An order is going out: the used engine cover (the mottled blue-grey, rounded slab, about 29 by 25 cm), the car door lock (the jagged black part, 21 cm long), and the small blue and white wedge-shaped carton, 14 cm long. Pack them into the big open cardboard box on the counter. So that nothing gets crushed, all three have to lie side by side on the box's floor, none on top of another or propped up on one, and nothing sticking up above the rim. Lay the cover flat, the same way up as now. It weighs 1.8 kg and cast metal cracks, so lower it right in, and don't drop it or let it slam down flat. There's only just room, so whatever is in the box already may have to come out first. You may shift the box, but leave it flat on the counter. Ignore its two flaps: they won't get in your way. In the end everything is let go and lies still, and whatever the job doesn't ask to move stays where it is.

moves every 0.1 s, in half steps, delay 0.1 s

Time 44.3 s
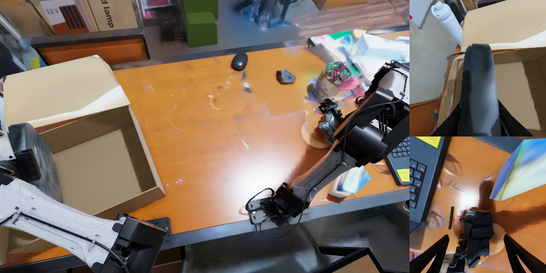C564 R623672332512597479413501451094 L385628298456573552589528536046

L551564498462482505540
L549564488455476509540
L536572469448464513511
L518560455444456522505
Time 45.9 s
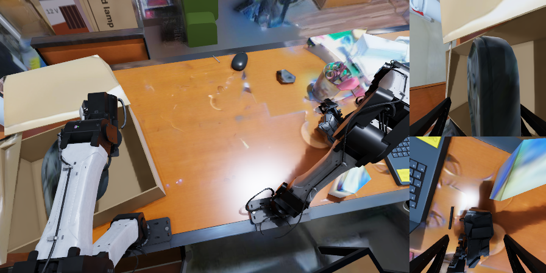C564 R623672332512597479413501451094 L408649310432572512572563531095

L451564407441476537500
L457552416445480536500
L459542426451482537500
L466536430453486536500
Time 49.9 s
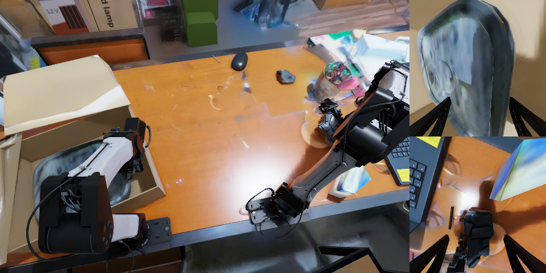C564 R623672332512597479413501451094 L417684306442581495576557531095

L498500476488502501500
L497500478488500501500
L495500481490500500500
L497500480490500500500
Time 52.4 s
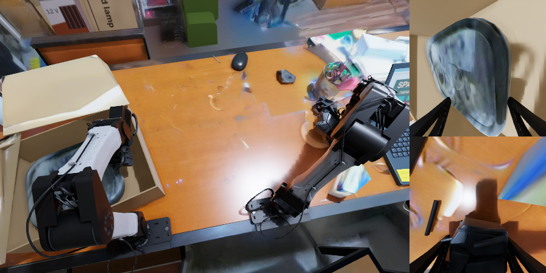C564 R619686333516597482427499432089 L411677308447584490579554529095

R477484506501448498490 L540474562552498450500
R482486511503448495490 L541474568553500448500
R485484516507450494490 L544474572553500448500
R486484518508450492490 L543472576554502450500
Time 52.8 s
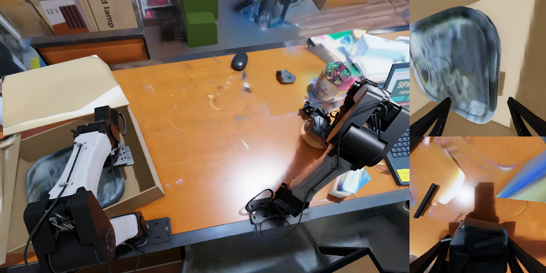C564 R614686332517597484445496417089 L416676306467594496587532537095

R484484518508450492490 L544468578556502449500
R484484520509450494490 L542464578556502451500
R485484522507450494490 L539462577558502451500
R485486522509448494490 L537462577557504453500
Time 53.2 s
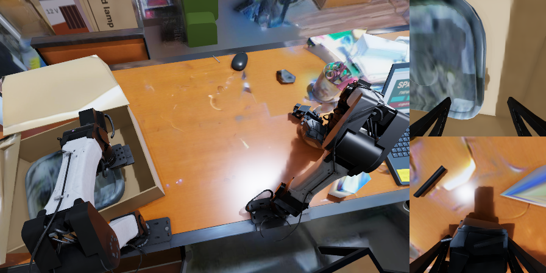C564 R611685332520597489464497407089 L421676306490599504590507543095

R480488521509446494490 L537462575557504455500
R480490521509446496490 L528464573550506467500
R483492523509446496490 L518466572545506481500
R478512526509448496490 L507466572541506492500
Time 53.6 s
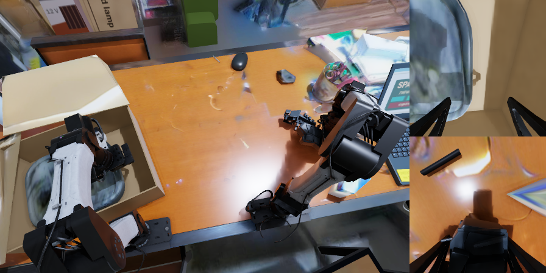C564 R608686332522597494487496401089 L426675306508599512588487545095

R469530526509450496490 L501468570538504497500
R478530526511464495490 L496468567537504499500
R493520529513478495490 L494468567537504501500
R505504528513488495490 L491470564534502504500
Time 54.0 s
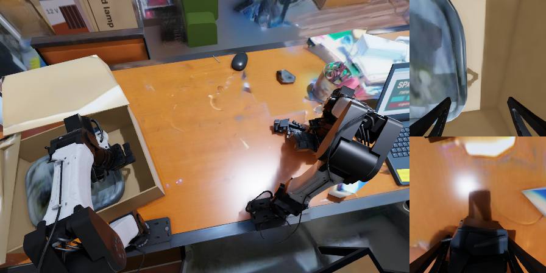C564 R604690332522597497505495400089 L427674308512598516588482544095

R502502524511490495490 L488474559530502505500
R501498520509492496514 L485480549524502505500
R500494516508494498506 L487484540518500506500
R498484517508494498506 L487486530514500505500
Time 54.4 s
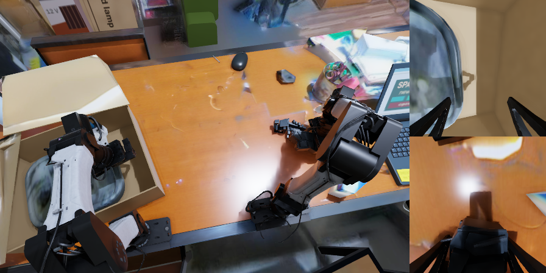C564 R604691333523597499507497400093 L427672313512596525589478541095

R499476515507494496500 L490492519507500504500
R502448516507496496500 L494496510
R502428518509496496500
R503418520509496496500
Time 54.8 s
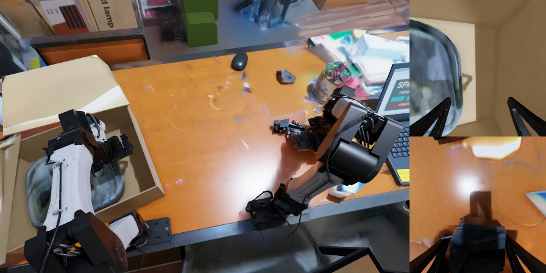C564 R604687334523597499507497400094 L426671316510595529589478540095

R499438515507496496500 L499504496
R496452507504496499500 L501504496
R493460504 L501504496
R496456507505496497500 L501504496
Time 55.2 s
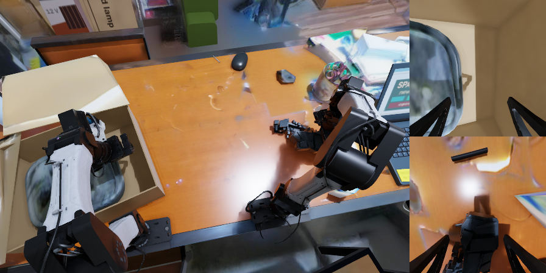C564 R604680334523597499507498400094 L426670316510595529589478540095

R499454513507496496500 L499504496
R499456513507496496500 L499504496
R501460514507496496500 L499502496
R499464513507496496500
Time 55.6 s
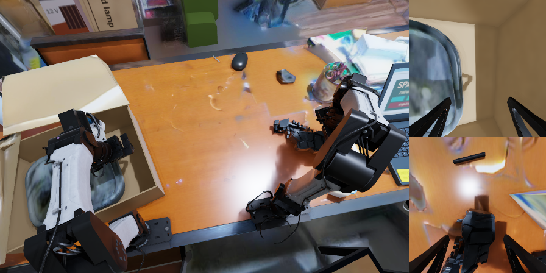C564 R604676334523597499507498400094 L426671316511595529589478540095

R499464513507496496500
R499464513507496496500
R501470514509496496500
R501476514509496496500
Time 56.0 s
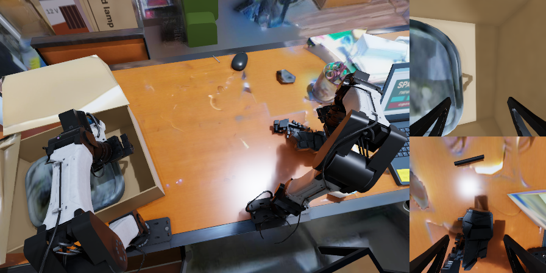C564 R604674334522597499507497400094 L426671315510595528589478540095

R501478514509496496500
R501480514509496496500
R501480514509496496500
R501480514509496494500
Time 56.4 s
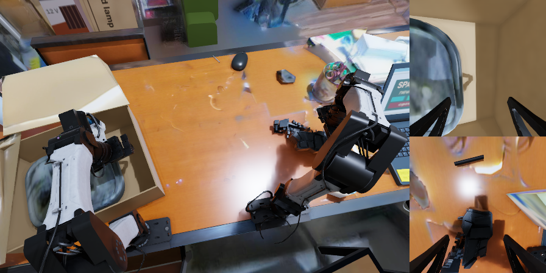C564 R604673334522598499507497400094 L426671315510595528589479540095

R501482514509496494500
R501488512505496497500
R504494509
R503500505
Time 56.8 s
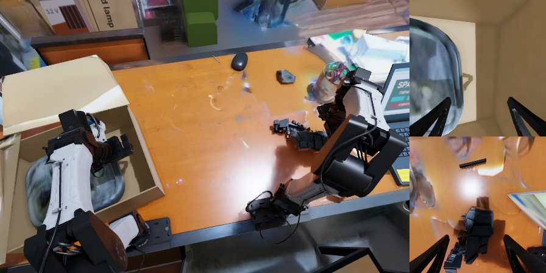C564 R604671335524597502509500400094 L426671315510595528589479540095

hold
R500504500
R500504500
R500504500
R500504500
R500504500
R500504500
R500504500
R500504498
R500504498
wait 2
R486502503500504502500 L505502505504500493500
R475502508500508502500 L510506508508500484500
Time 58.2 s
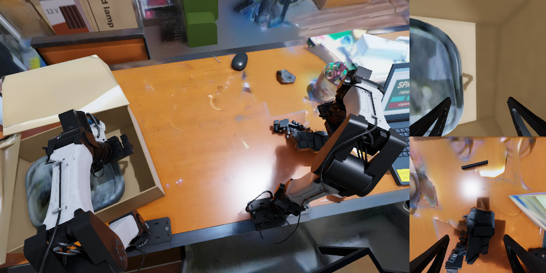C564 R604671336524597503509501400094 L426671315510595528589478541095

R462502511499512504500 L520510514515500470500
R455500511499516504500 L529516518519502458500
R448498513499522506494 L540522519521502452500
R440494515499526506494 L546524520522504447500
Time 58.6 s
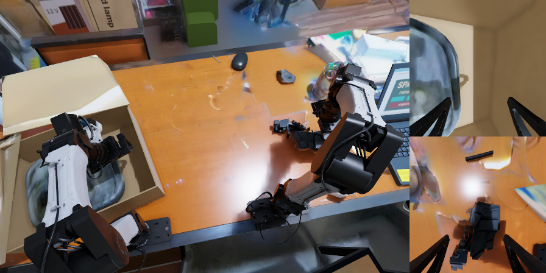C564 R597672339523597503507501400092 L426672317523591535583464541095

R436492516500530508493 L559512523523508449500
R433494514500532508500 L570502524523512451500
R433496510498532509495 L583492529522514462500
R431496511498532509500 L594490531518512471500
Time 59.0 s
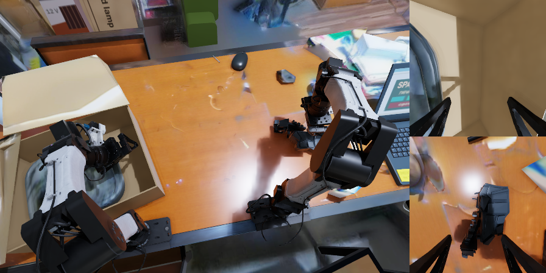C564 R587671344519598502497503400085 L432673319541581541575444536095

R431496511496532509494 L601488533513512476500
R432494508496534509500 L614486536511512477500
R434494508496534509495 L627486539510514475500
R434494506496534509500 L631484540510512473500
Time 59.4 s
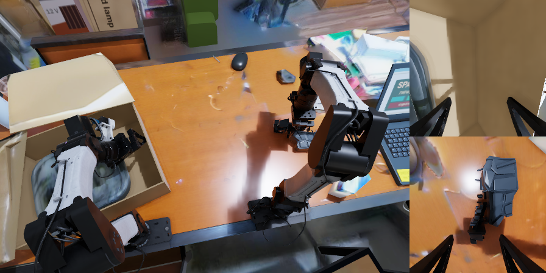C564 R576671348515599501486503401078 L441673325540581543577444532094

R456496496496526507500 L631484538510512473500
R477496489495520503500 L629482539508512475500
R494498483494514501500 L625482540511510477500
R498496484494510499500 L625480541511510477500
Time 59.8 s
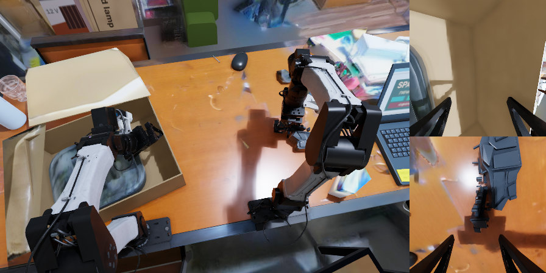C564 R570671350512599501478503402077 L454672330542580543576443531093

R499496486494508499500 L626480545511510477500
R499496486494506499500 L625480548511512477500
R499498488496504499500 L626476552513512478500
R500500500500500500500 L500500500500500500500
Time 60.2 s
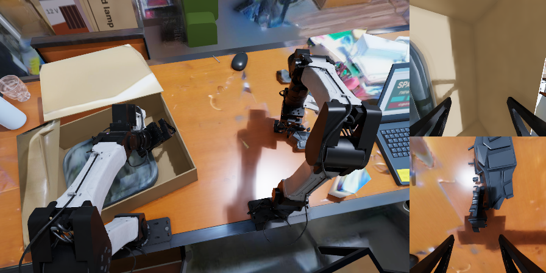C564 R570670349512599499475502403077 L461673333542580543575443532094

R500500500 L500500500
L474500488
L486500487
L501500487501506496500
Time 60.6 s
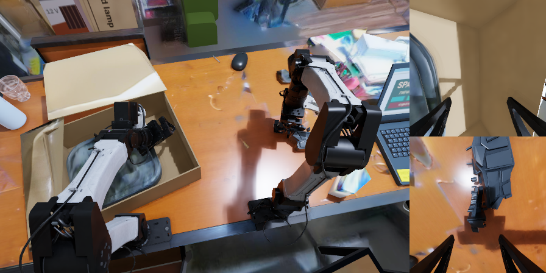C564 R570670349512599498475501403077 L460673334540581543576444534094

L509502487501506496500
L510502489501504496500
L510502489501504496500
L508502490
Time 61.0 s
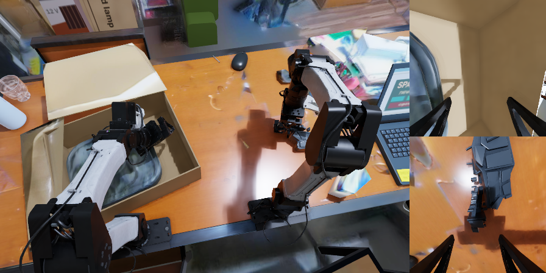C564 R570670349512599498475502403077 L460673333541580543576444532094

L508502490
L505502495
hold
hold
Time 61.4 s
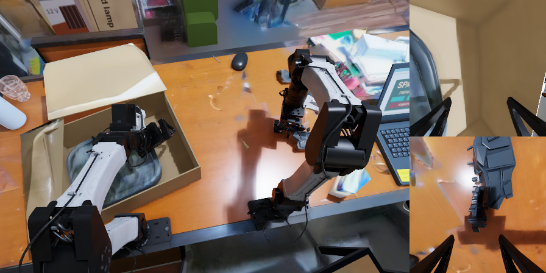C564 R570671349512599499475502403077 L461673332543580542576443531094

hold
hold
hold
hold
hold
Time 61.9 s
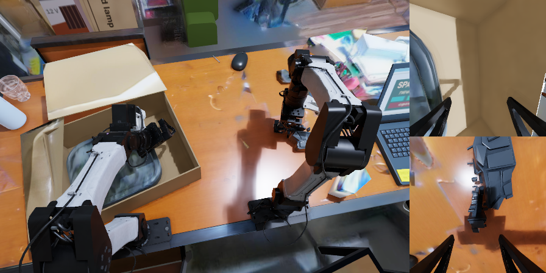C564 R570671349512599499476502403077 L461673332543580542576443531094

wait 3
L504502499494498508500
L510500500489496515500
L515494504490496517500
L522484513492498516500
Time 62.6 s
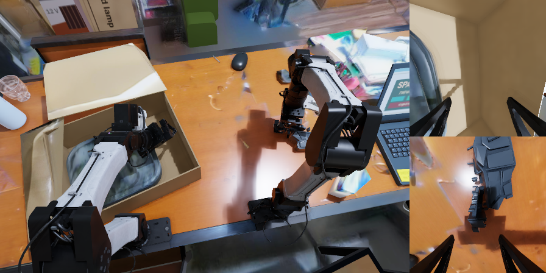C564 R570670349512599499476502403077 L463672332540582541578446531094

L522478523497498511500
L527476524498500509500
L541474531502502501500
L557470540509504496500
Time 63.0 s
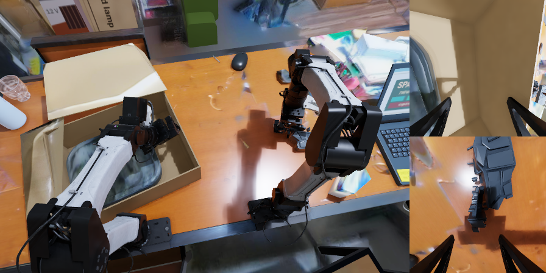C564 R570670349512599499476502403077 L464670332534586539582453532094

L573466548514508488500
L590462556518510481500
L601458562519512477500
L611454566522514474500
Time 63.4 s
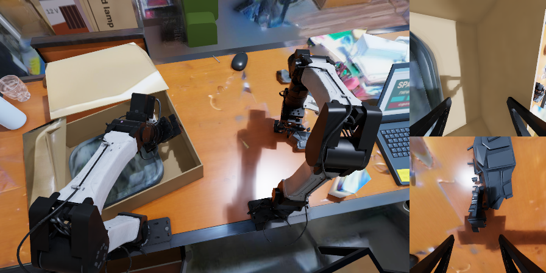C564 R570670349512599499476502403077 L467670334530588538583457535093

L619450566522514474500
L623448567522514474500
L626446568522514472500
L626442570524512472500
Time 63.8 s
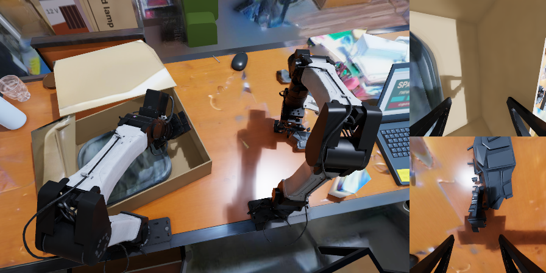C564 R570670349512599499476502403077 L475671337530588537584457534093

L629442572526512471500
L631440571526512471500
L615442565526512471500
L616442562525512469500
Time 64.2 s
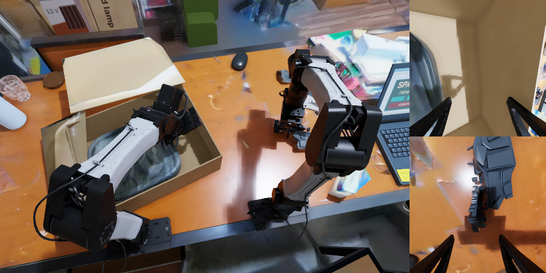C564 R570670349512599499476502403077 L483671341530588537584457534093

L618440564525510469500
L610440562524512472500
L602440557526512471500
L565456538518508479500
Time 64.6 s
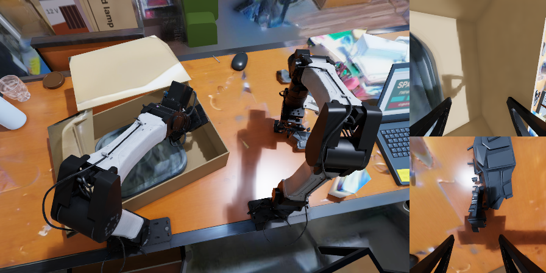C564 R570670349512599499476502403077 L487670343530588537583457534093

L532470521509504487500
L532470521510504489500
L506474507503500497500
L478476493497496505500
L480478493497496503500
L468452487497496505500
